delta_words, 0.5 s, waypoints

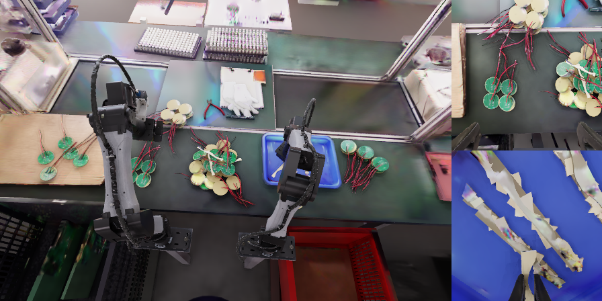R 281 931 485, 10 99 7, 72 -2 -70, 11. L -243 662 448, 4 89 46, 100 -1 -7, 93. Camera 964, 2 87 50, 100 -2 0

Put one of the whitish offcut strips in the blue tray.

R left 1 down 1 away 3 tipaway 1 close 11
